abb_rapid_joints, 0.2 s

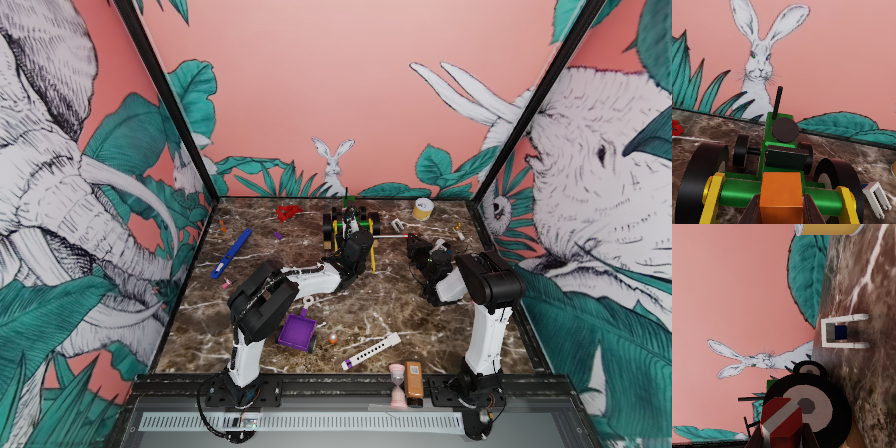R joints 10 118 36 78 -4 90, 470 -215 90, 97 23 -9, -9 0 -100, 17. L joints -47 112 69 29 -47 -21, 448 7 194, 99 1 -17, 4 -98 20, 22. Camera -118 71 880, 63 -2 -77, 0 -100 2
T_ROB_R: MoveAbsJ [9.6,118.4,35.9,77.8,-4.3,90.2], vmax, fine, tool0;
T_ROB_R: g_MoveTo 17.4;
T_ROB_L: MoveAbsJ [-46.6,111.9,69.4,29.4,-46.8,-20.9], vmax, fine, tool0;
T_ROB_L: g_MoveTo 21.7;

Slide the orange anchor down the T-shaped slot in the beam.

T_ROB_R: g_MoveTo 0.0;
T_ROB_L: MoveAbsJ [-46.2,111.7,68.6,29.9,-46.4,-20.8], vmax, fine, tool0;
T_ROB_L: g_MoveTo 0.0;
